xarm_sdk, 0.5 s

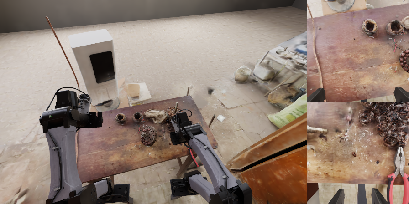R 225 -170 154, 32 8 -95, 17 -99 -2, 37. L 271 261 329, 49 0 -87, 1 -100 0, 92. Camera -84 -15 873, 64 -4 -77, -8 -100 -1
right.set_servo_cartesian([225.1, -170.0, 154.0, -178.6, -18.9, 9.3])
right.set_gripper_position(343)
left.set_servo_cartesian([271.1, 260.9, 328.5, 179.7, -29.5, 0.5])
left.set_gripper_position(850)

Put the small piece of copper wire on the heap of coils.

right.set_servo_cartesian([230.7, -155.7, 110.5, -180.1, -20.4, 9.5])
right.set_gripper_position(332)
